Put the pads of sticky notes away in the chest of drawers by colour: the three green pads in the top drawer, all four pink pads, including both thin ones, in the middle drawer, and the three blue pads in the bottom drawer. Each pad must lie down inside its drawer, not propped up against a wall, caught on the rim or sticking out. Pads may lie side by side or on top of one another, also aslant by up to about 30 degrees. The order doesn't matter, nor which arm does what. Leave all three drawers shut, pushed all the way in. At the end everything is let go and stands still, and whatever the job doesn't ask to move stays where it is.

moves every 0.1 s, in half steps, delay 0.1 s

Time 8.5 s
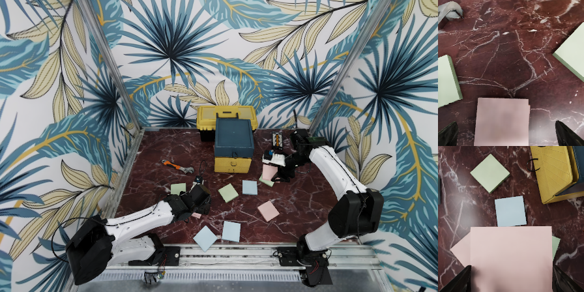C550 R562681358455589508518500598074 L480706338514581557597499478092

L609428598569466481500
L618420599573470482500
L623414600575472483500
L615422590568476485500
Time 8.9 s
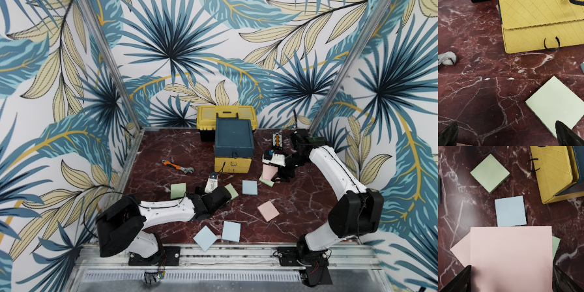C550 R562681358455589508518500598074 L497701349508561579599503487092

L606430578560478489500
L583454556542486491500
L570472539526492489500
L540482520514496491500
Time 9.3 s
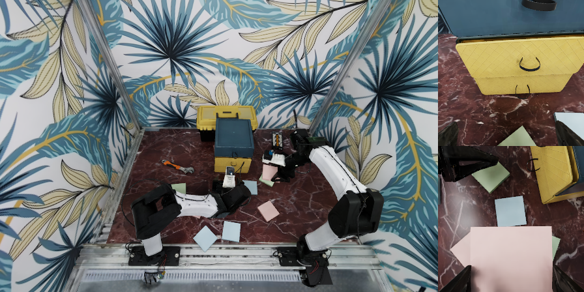C550 R562681358455589508518500598074 L513695360504539592600502495092

L524488511508498493500
L514490505505500496500
L509492504
L510494503
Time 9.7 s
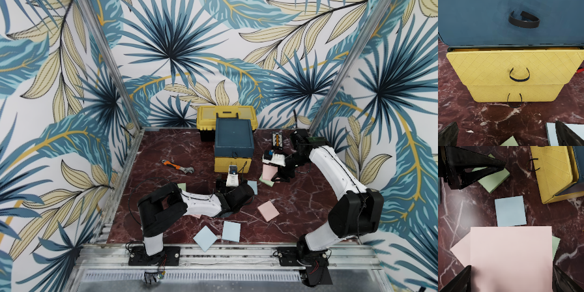C550 R562681358455589508518500598074 L516694361504535594600499496092

L509498502
L508498503
L506498502
L504498501
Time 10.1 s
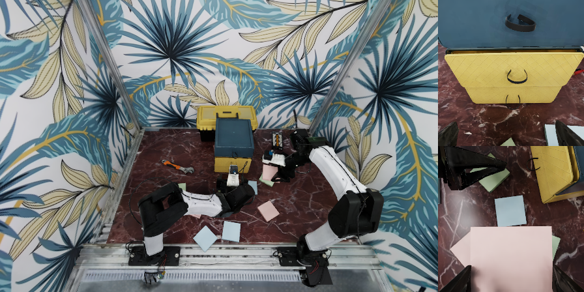C550 R562681358455589508518501598074 L517693362504534594600499496092

hold
hold
hold
hold
L509504522499502502460
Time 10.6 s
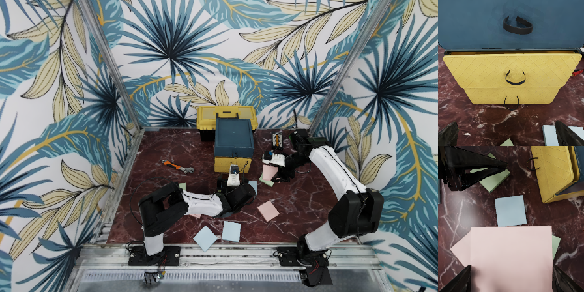C550 R562681358455589508518501598074 L517693362504534594600499496092

L518504543499504502460
L525506571498506503474
L525506588496508502494
L514502582498504499500
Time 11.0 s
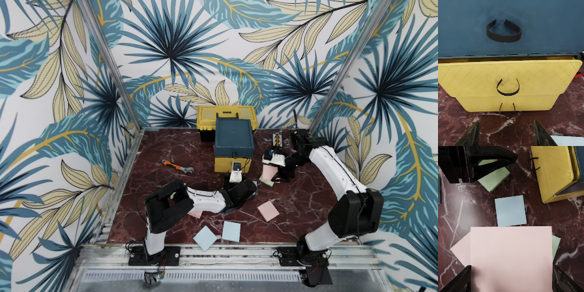C550 R562681358455589508518501598074 L520694368504534594600501496050

L506500566499500494500
L503500537
L504500518
L505500506
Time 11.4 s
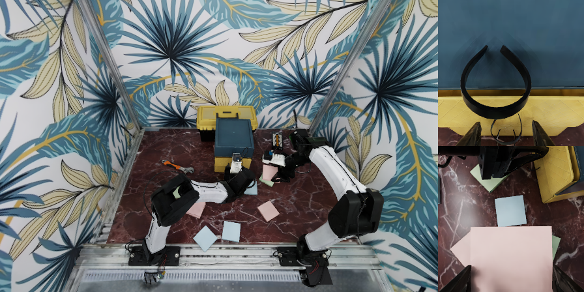C550 R562681358455589508518501598074 L521694378502534594600500498048

L505502504
L504502505
L504502505
L502502504
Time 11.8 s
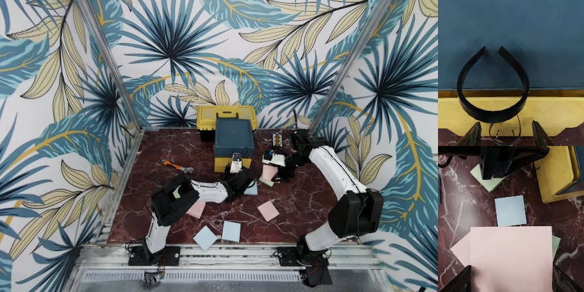C550 R562681358455589508518501598074 L521694378503534594600499497048

hold
hold
hold
hold
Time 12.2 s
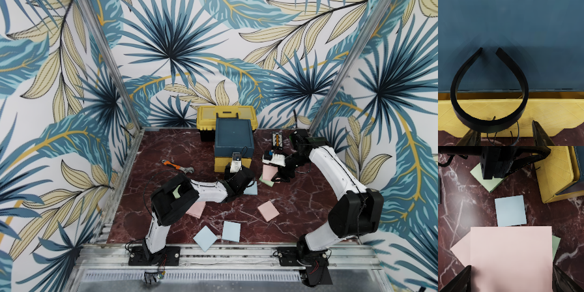C550 R562681358455589508518501598074 L521694378504535594600498496048

hold
hold
L497500500500500503472
L498500499500500503472
L500500500500500500485
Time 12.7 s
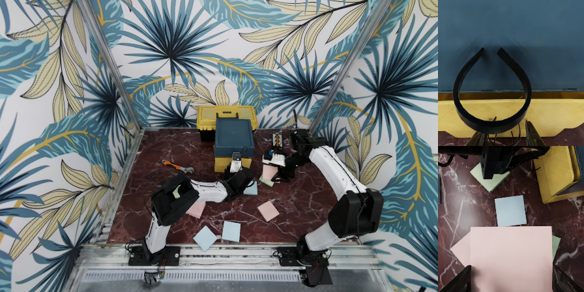C550 R562681358455589508518501598074 L521694379504535594600499496032

L501498498500500500491
L496500475500498500491
L492500454501494498491
L480500416501490498490
L468500382502484497490
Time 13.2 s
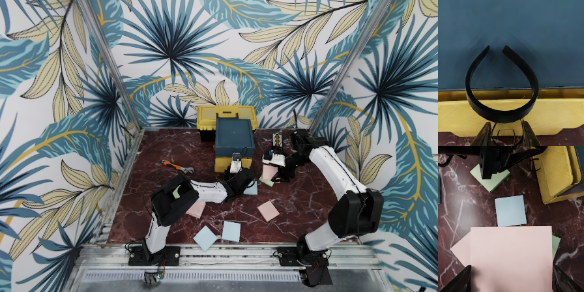C550 R562681358455589508518501598074 L521694376504534594600499496030

L466502364502484497490
L464502364504484495490
L463500371504486495490
L464500374504488495490
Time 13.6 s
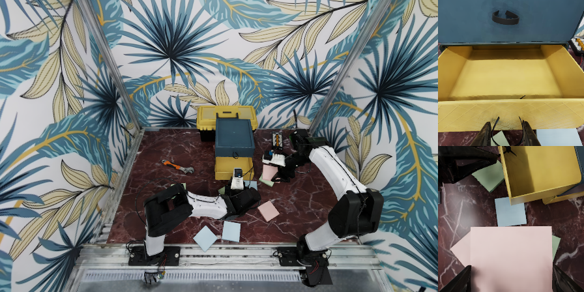C550 R562681358455589508518501598074 L521694356503534594600499497030

L475502399501494498490
L484502421499500502490
L485502457
L487500478
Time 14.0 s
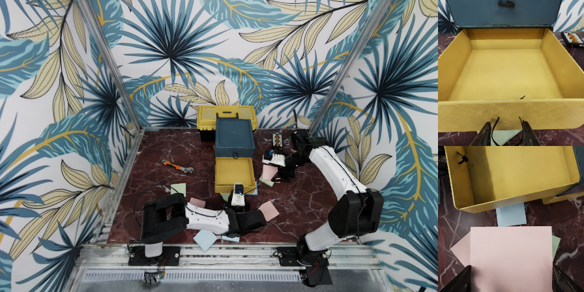C550 R562681358455589508518501598074 L521694341504533594600499496030

L487500488
L487500491
L486500492
L488500493
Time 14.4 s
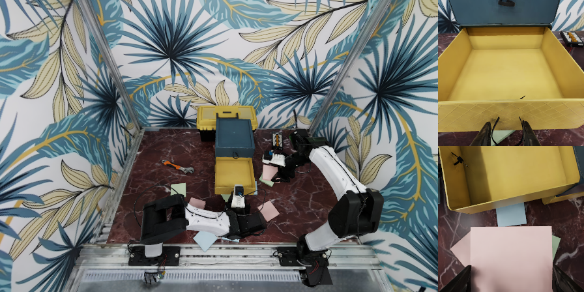C550 R562681358455589508518501598074 L521694339504533594600499496030

L489500494
L490500497
L491502498
L493502500
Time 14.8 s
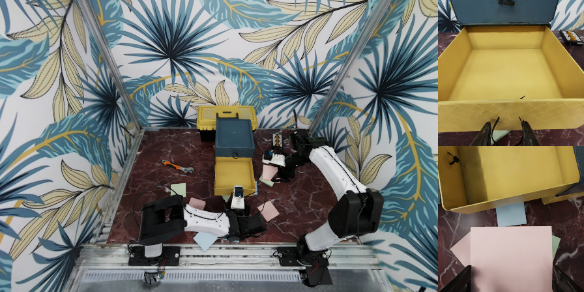C550 R562681358455589508518501598074 L521694338504533594600499496030

L496502499
L496502499
L497502500
hold
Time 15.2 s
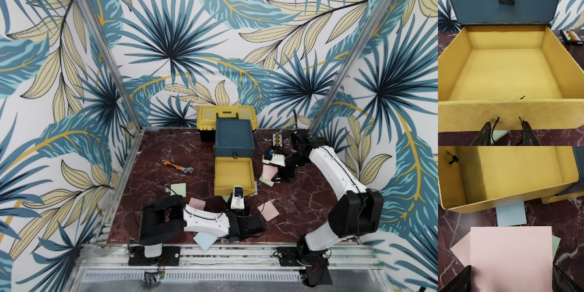C550 R562681358455589508518501598074 L520694338504534594600499496030

hold
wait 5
R477490491500502500490 L497500500500500500540
R453482480497506500490 L497500500500500500540
R398482490500498500490 L497496478500500500540
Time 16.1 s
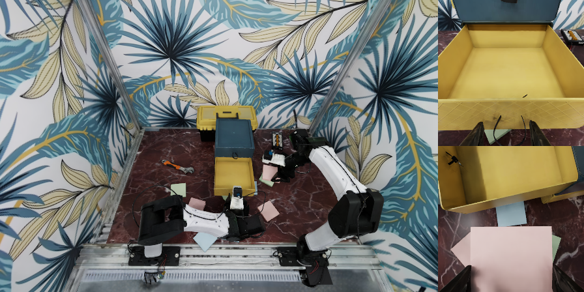C550 R561681357455589508519501598074 L519695338504534594600498497055

R354484502503490500490 L500486456500498497526
R343504528506480502490 L487496431487502498518
R351522554509476504490 L475504412478504499506
R393562561509484504490 L450526423460518510500
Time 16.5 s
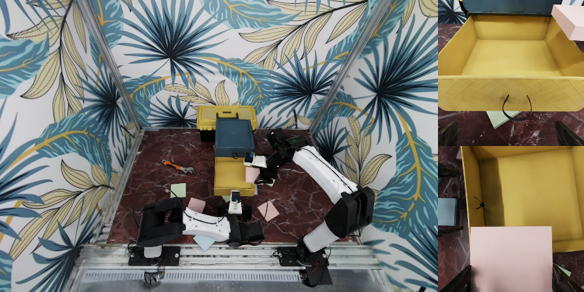C550 R539679354454589502507502600074 L517696331504538592600496497093

R425586554510492503490 L433534436448530516500
R447586538509500502490 L405542457437540521500
R454584526506502502490 L398546470432548525500
R455568517504498501490 L394548479431550523500
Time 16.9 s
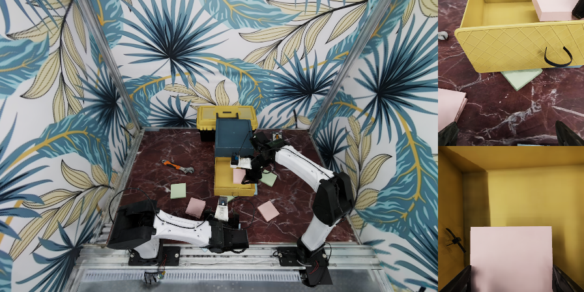C550 R528691359454589500503502600074 L503700322511560579599498488093

R461552509503496500490 L397548479432554522500
R470532510 L406542483440550518500
R481520509 L412536488449548515500
R488514509 L434522501467530511500
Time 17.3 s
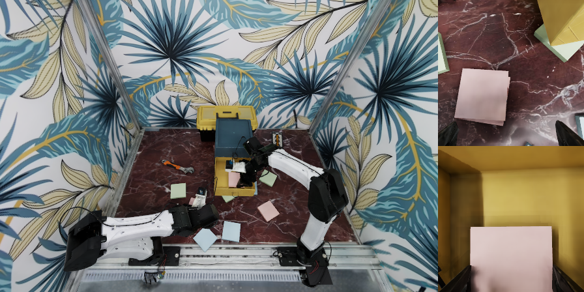C550 R524698359454589499501501600074 L481706324514582555598497479093

R492514507 L451510513482514507500
R492516507 L481502509492512507500
R494516505 L499500504498514503500
R492514504 L510496500500516503500
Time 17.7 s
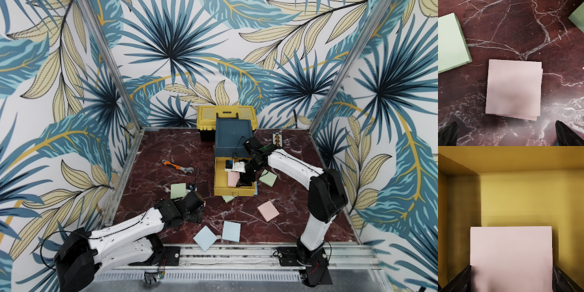C550 R524698360454589500501501600074 L471709325512589545598498479093

R494508501 L512494504502514501500
R497502500 L512494504502512501500
L512494507504512501500
L511492506503510500500
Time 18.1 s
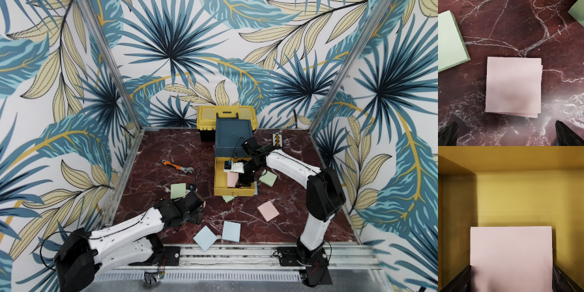C550 R523700360455589500501500600074 L471709325512589544597498476093

L510492507504506498500
L510492507
L510492507
L508494506
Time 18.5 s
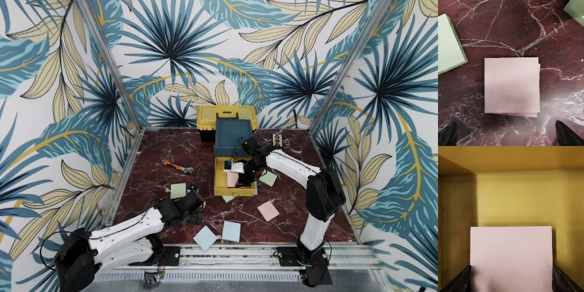C550 R523700360455589500501500600074 L471709325513589544596499472093

L506494505
L505496504
L503496502
hold
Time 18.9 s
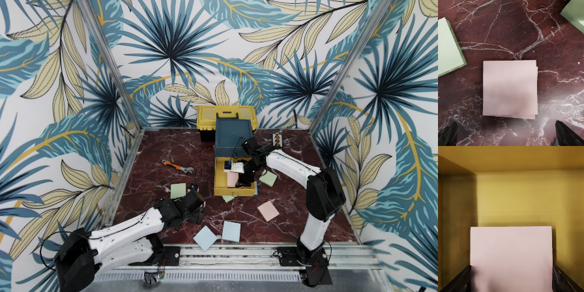C550 R523700360455589500501500600074 L472708326514588544596498472093

hold
hold
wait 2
R500500500500500500514 L508518516
R500500500500500500509 L517534530502500497500
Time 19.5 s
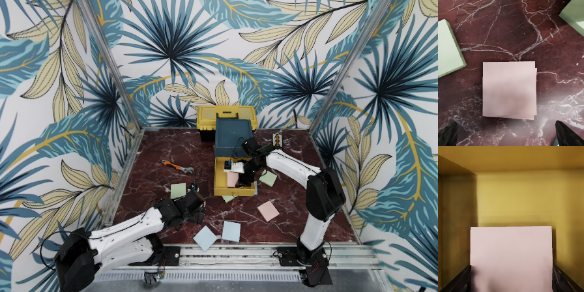C550 R523700360455589500501500600075 L472708326515588545596498472093

R515482496498500499507 L523554539505500496500
R530466490497498498500 L523568537508502493500
R544434480494494498500 L508562516502502497500
R551400475496490499500 L498548503500502500500
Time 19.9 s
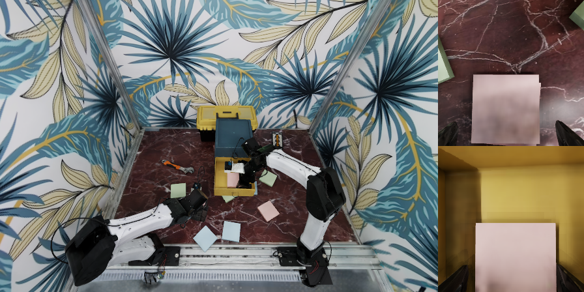C550 R524700359456590498501503600083 L475717330513588545597499474093

R558378475502480504500 L496526499
R561376468504470508500 L495518496
R584414460506458509500 L492516494
R604452453506448509500 L492516491
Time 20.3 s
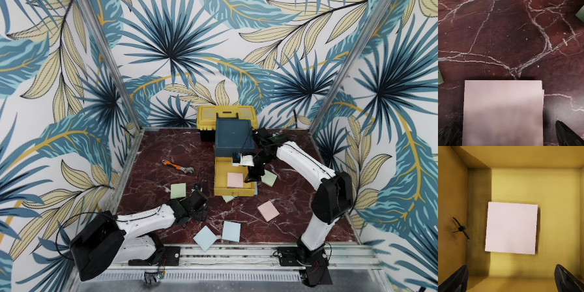C550 R533684360455589498495499600083 L475719332514588546597498474093

R622504436506442505500 L488516489
R627538422509436504500 L488516489495502504500
R617570405508438503500 L490514490
R604584405509444502500 L494508495
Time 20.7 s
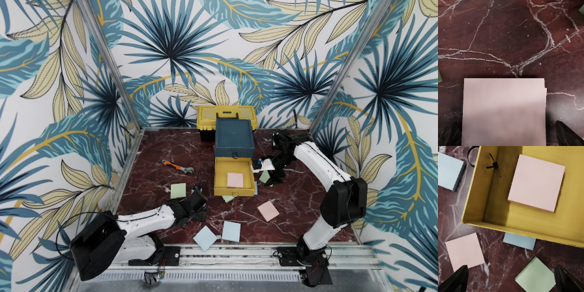C550 R553687353457590491474498597083 L475721331514588545597498474093

R579590409508454503500 L497504498
R562592422508462503500
R542570439503476502500
R528550451499490502500
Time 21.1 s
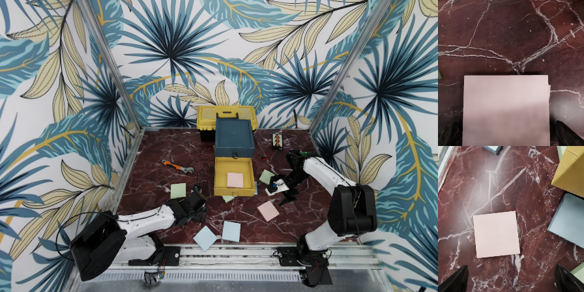C550 R566703337458588480458501591083 L474721331514589544596498473093

R515520473
R509504484
R505494494
R504494491
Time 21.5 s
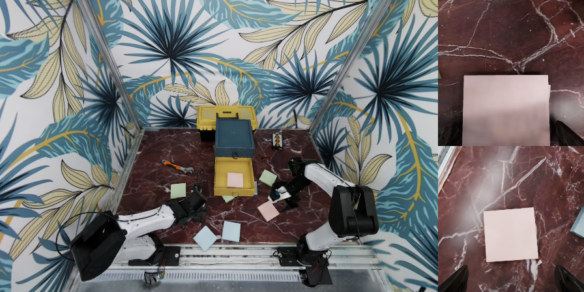C550 R568708334458588479456501590083 L474721331514589544596498473093

R504494488
R504494488
R504496488
R503498490
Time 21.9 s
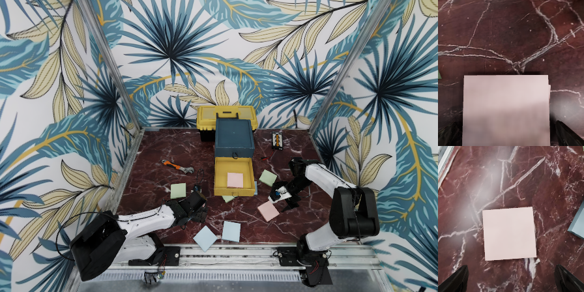C550 R569707334458588480455499589083 L474721331514589544596498473093

R503498490
R502498491
R500498493
hold
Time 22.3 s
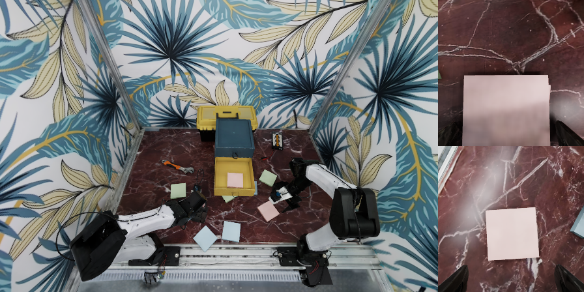C550 R569707333458588479455500589083 L474721331514589544596498473093

hold
hold
hold
hold
R488522503503496500511 L500500500500500500475
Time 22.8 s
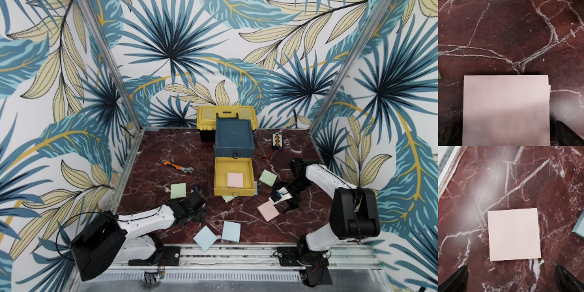C550 R569707332458588478455500589083 L474721331514589544596498473093

R476546505506494499511 L500498500500500500475
R473570510507494500507 L500498500500500500486
R471586519510494500500 L500498500500500500492
R481574519504498501500 L496474495498500503492
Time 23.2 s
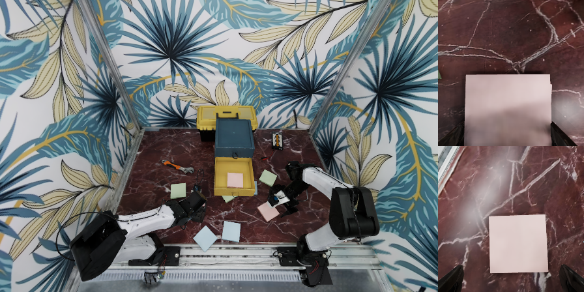C550 R567713330459588477451501587093 L474721331514589544596498473076

R489554512503500500500 L491452488495502506492
R492530514 L491406486491512508490
R493518512 L491372486488522509490
R494512511 L498342496490530507490
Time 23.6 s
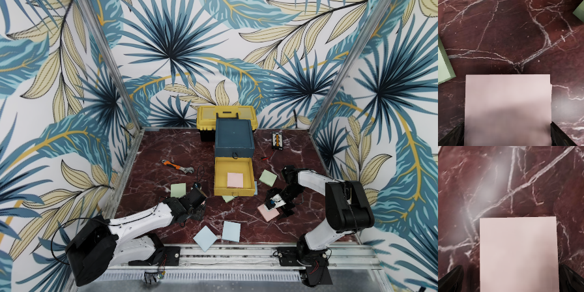C550 R566720330460588476451501587093 L474712331513589543596499472076

R494512508 L499334502490536507490
R495510506 L504338508491544506490
R495510506 L513344512492548504490
R496510505 L537384520495564504490
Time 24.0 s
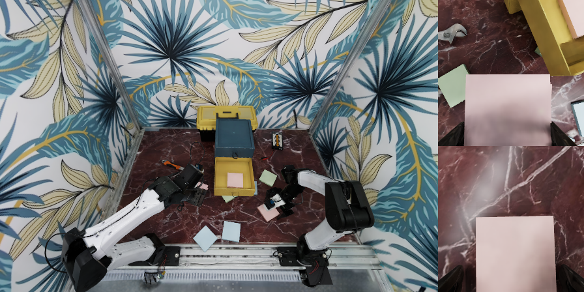C550 R565720331460589477451500587093 L477682337521588542591498459076

R496506505 L561416528500578500490
R498504503 L585472533503596500490
L605504540508610496490
L613528539508616493490
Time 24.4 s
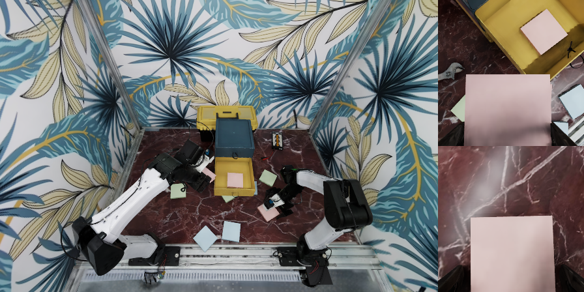C550 R565722331460589477451500587093 L485670344532589532572499431076

L617530544510618490490
L618524549511612486490
L616520551511608486490
L601530552511586486490
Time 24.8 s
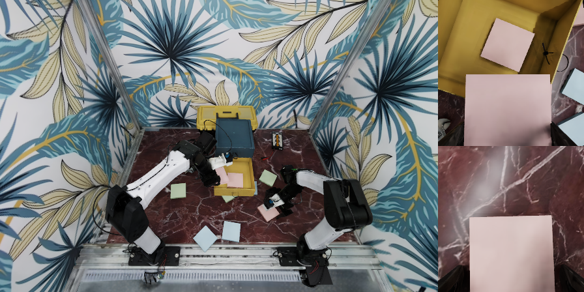C550 R565722332460589478451500587093 L503680354543590507521497402076

L586542546511564488490
L560564527506534492490
L551574522504514491490
L540564507500504493490
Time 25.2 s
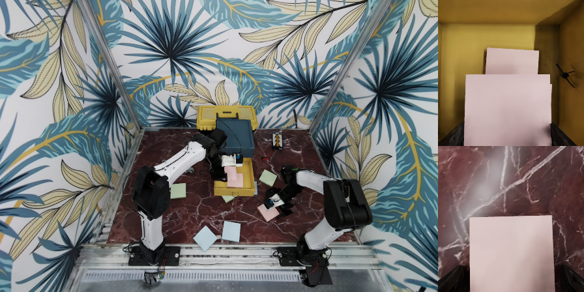C550 R565722331460589478451500587093 L510689361544590500501499400076

L533558492496504495490
L530534490496504495490
L523516492498502493490
L518506496499502494490
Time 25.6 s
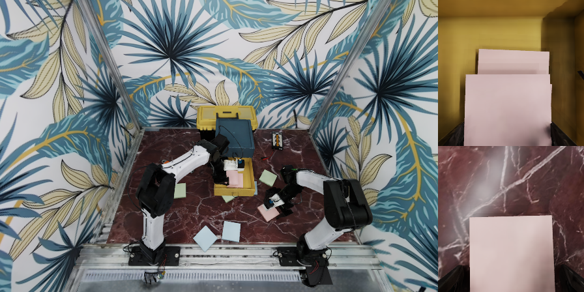C550 R565722331460589478451500587093 L513697361544590499499499400076

L515504493
L513506492
L514506491
L512506491
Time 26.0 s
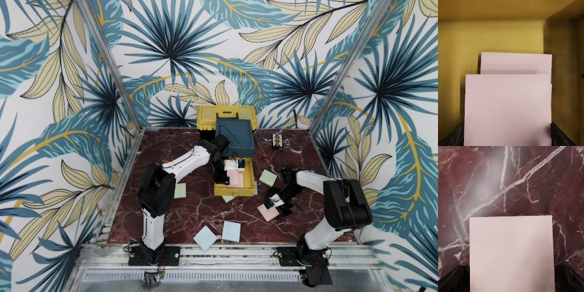C550 R565722331460589478451500587093 L514697361545589499499500400076

L509504492
L505502496
hold
hold
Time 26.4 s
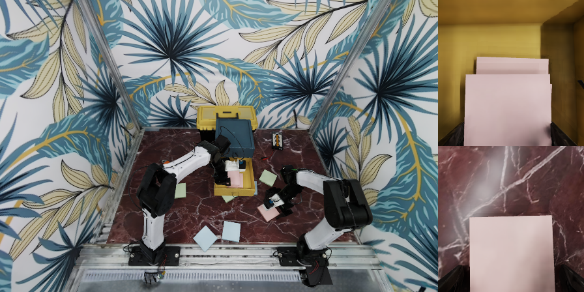C550 R565722331460589478451500587093 L515697360546589498498499400076

hold
hold
hold
R500498500499500502463 L500498500500500500514
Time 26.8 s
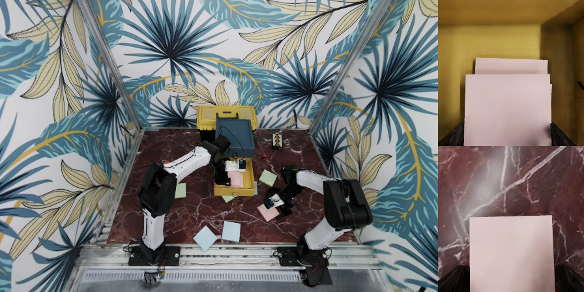C550 R565722331460589478451500587093 L515697360546589498498498400076

R500498500499500502463 L500498500500498500506
R500498500499500502479 L488478496497498500500
R500498500500500500483 L479458492496500502500
R500468493497500500483 L470424490494490501500
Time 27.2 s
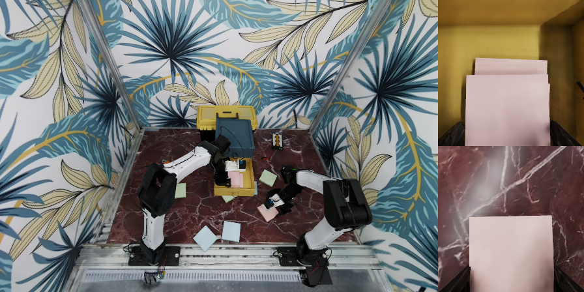C550 R565722331460589477451500587075 L515697360546589497498497400082

R501440486493500500483 L467394491496482499500
R499384477488504503490 L456396505502454491500
R499340467484508505490 L447402515507430483500
R497312470482518507490 L426428513511402478500
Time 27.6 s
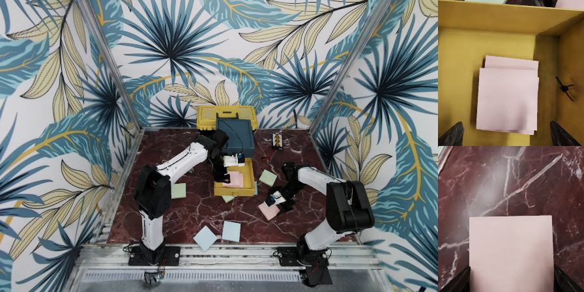C550 R565712332460588475451502587075 L512687359548588500509495401082

R493306470480528507490 L414446519515382476500
R474340501483542503490 L402456522522372474500
R456372532487552498490 L397450531529366474500
R422418572493562490490 L395452532539366474500
